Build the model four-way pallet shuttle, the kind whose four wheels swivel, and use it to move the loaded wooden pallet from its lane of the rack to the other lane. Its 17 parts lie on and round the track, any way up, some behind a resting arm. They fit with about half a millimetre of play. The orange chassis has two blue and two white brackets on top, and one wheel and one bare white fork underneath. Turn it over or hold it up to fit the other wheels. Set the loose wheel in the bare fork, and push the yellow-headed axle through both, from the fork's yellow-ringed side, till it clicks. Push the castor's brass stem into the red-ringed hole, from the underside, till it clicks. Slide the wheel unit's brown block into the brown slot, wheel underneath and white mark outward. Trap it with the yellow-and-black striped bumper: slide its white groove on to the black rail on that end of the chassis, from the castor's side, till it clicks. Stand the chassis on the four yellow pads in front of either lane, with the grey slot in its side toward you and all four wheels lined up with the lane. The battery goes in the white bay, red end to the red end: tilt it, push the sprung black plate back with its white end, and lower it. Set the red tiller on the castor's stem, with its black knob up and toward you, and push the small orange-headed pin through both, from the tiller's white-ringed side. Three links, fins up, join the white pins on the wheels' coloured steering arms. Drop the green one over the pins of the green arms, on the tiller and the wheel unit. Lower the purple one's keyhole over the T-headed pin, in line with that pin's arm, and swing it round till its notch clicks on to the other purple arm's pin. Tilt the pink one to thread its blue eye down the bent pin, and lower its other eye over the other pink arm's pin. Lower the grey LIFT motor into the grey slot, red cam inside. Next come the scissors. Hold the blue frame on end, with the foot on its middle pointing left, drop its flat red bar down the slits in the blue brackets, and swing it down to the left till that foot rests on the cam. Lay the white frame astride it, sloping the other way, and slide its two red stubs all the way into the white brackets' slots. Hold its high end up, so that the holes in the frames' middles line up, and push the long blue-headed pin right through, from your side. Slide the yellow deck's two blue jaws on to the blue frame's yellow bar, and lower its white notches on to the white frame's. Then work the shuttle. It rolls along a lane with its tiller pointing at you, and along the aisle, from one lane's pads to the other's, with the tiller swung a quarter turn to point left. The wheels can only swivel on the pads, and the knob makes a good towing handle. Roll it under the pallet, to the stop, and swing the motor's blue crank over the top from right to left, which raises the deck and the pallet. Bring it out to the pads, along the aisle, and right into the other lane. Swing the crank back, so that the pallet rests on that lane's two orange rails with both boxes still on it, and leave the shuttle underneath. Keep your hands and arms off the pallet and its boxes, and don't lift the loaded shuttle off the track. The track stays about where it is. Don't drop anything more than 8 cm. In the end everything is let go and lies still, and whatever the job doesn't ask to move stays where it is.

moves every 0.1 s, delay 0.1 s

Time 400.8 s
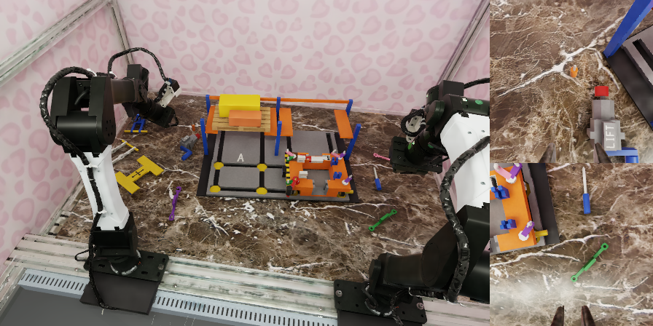C547 R594636368503594535597505478013 L444662447536580547582496443029

R507504504505494496500 L515495523511509497500
R507503505505495497500 L514495521510509497500
R506504505505496497500 L513498520509508497500
R506503506505497498500 L512499517508507497500
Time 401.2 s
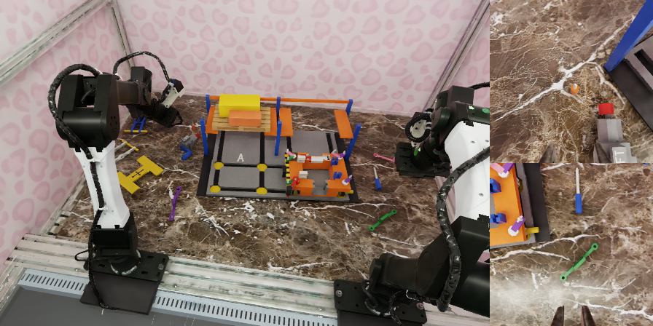C547 R597635365506593537598501482013 L446664452540577550579498439029

R504503508504497499500 L511497513507507497500
R503504510503497500500 L511496513507507498500
R501504511503498500500 L511496513507507498500
R500504511503498501500 L511498513507506498500
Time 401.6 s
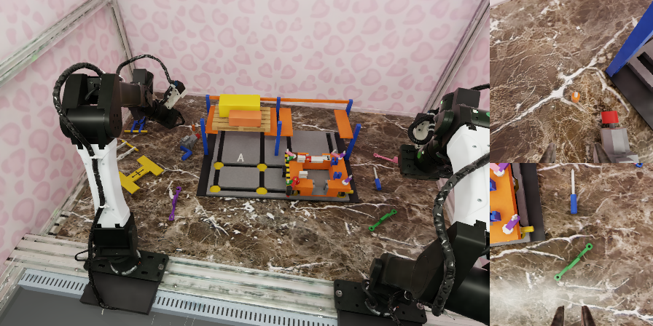C547 R598635364508592539599499483013 L447667454543575550577499436029

R500504511503499501500 L510498512506506497500
R500504511503499501500 L509496511506505497500
R500504510503499501500 L508494509505505498500
R499504508 L507491508505504498500
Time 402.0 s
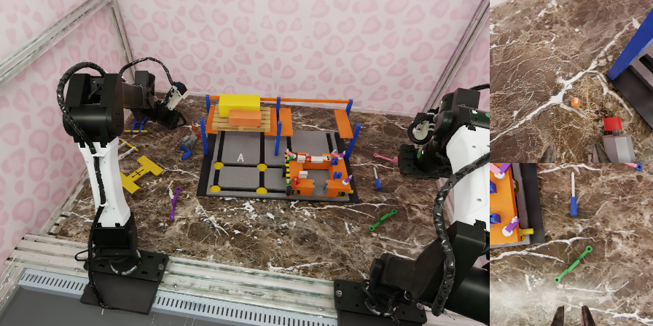C547 R598636365508591540599499484013 L448668455544574550576499435029

R499502505 L507491507505504498500
R499501503 L507492507505504498500
L507492507504504498500
L506494506504503498500
